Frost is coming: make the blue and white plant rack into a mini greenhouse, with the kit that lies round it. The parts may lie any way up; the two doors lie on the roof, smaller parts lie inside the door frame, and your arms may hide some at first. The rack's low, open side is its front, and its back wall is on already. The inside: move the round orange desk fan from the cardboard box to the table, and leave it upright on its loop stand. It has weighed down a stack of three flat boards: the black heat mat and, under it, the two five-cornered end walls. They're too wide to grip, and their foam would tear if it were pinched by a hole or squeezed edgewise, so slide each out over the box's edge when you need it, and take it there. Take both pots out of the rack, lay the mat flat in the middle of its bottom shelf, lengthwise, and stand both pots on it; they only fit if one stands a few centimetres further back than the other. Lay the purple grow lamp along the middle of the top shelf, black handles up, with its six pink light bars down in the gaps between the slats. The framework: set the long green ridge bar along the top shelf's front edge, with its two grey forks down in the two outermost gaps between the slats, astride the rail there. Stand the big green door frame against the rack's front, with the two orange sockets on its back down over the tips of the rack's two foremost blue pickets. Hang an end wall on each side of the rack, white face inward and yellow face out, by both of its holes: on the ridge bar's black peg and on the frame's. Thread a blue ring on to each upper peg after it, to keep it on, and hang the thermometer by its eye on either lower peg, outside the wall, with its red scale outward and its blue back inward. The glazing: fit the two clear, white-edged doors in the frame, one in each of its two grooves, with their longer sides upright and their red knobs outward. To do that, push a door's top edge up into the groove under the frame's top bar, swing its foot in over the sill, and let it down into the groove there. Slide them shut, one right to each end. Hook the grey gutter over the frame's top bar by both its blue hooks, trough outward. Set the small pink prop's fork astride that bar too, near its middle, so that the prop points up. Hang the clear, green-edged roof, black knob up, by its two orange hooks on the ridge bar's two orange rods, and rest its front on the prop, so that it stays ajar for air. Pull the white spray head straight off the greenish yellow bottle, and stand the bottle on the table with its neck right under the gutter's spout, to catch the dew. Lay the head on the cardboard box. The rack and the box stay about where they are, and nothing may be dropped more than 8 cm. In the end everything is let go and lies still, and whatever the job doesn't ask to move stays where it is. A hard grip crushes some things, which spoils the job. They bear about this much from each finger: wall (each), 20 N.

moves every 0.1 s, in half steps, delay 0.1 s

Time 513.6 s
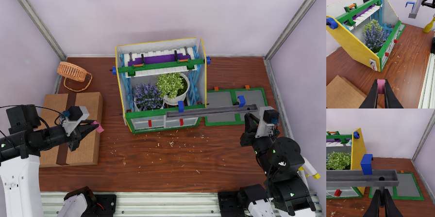C565 R569651315489527596599502510010 L447648305571550549555503417011

R458520504510524512491 L504498496499500493490
R460518505511526514491 L504498496
R454524508509524513491 L504500497
R475522510506522510491 L502502496
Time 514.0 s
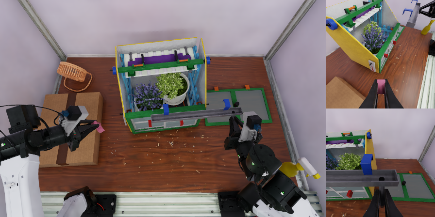C565 R558652313487523596599505512010 L447648305573548549555502416012

R476522508506520510491 L501504498
R466524506508518511491 L501506498
R439534501506510510491 L500508500
R456534503504510506491 L499506502
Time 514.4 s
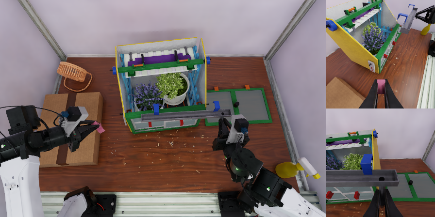C565 R548656313487520597599509511010 L448648304573547549555501416011

R462534506503510504491
R461532507504506502491
R452534507502502501491
R457540506499500497491
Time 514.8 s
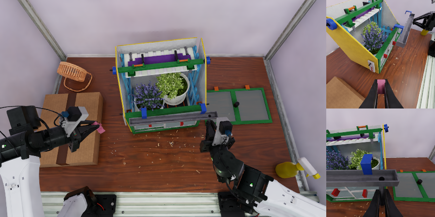C565 R540660313486520597599509513010 L448648304573547549555501417011

R475540514498500495491
R490534520499502497491
R493534523498500495491
R494534517496500494491
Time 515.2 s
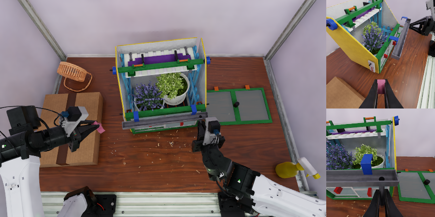C565 R533664315483522596599507516010 L447648305573547549555501417011

R497532514497500492491
R503532513497502492491
R508534515497504492491
R509538513495506491491
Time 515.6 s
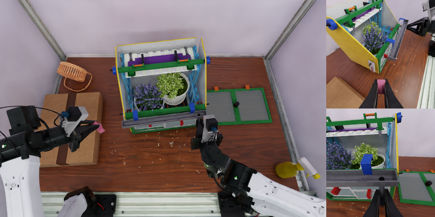C565 R532666317483522596599505516010 L447648305573547549555501417011

R509538513495506491491
R509536513495506491491
R509532509496504494491
R506528505496504494491
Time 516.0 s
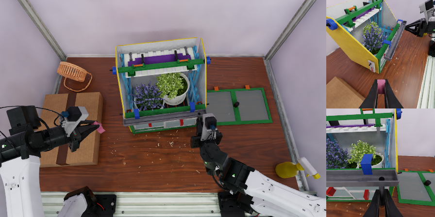C565 R533668319485524596599503515010 L447648305573547549555501417011

R505526503498502495491
R505524503498504495491
R505526503498504495491
R507526504496504494491
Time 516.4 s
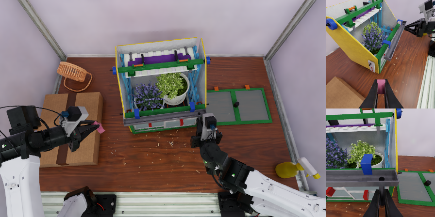C565 R533668319485524596599503515010 L447648305573547549555501417011

R508522502498504495491
R508510502
R506504501
R504500502
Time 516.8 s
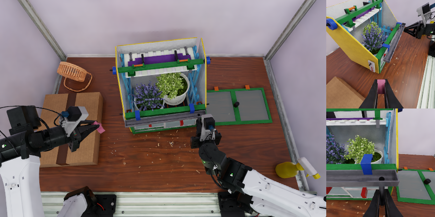C565 R533672319486525596599501515010 L447648305573547549555501417011

hold
hold
hold
hold
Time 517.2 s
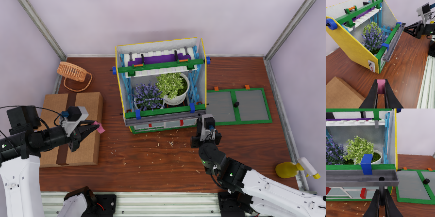C565 R534672319487525596599501513010 L447648305573547549555501417011

hold
hold
R498502508497498501491
R497502514
R496504518
